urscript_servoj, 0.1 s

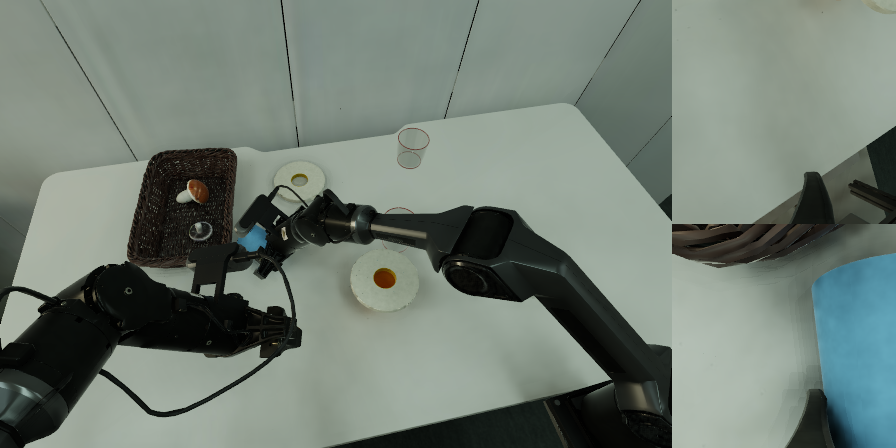R joints 43 150 -115 1 25 -7, 428 140 26, 36 43 -82, 77 -63 1, 55. L joints -17 67 -39 -35 57 18, 176 141 218, 5 -52 -85, -32 -82 48, 63. Camera 1 96 711, 55 -13 -83, -22 -98 0
servoj([0.7589, 2.6109, -2.0077, 0.0237, 0.4438, -0.1290]) # right
rq_move(115) # right
servoj([-0.2882, 1.1774, -0.6803, -0.6116, 0.9908, 0.3221]) # left
rq_move(93) # left

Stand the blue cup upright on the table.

servoj([0.7486, 2.5688, -1.9813, 0.0079, 0.4378, -0.1238]) # right
rq_move(149) # right
servoj([-0.2509, 1.2184, -0.7599, -0.6255, 1.0273, 0.2954]) # left
rq_move(92) # left
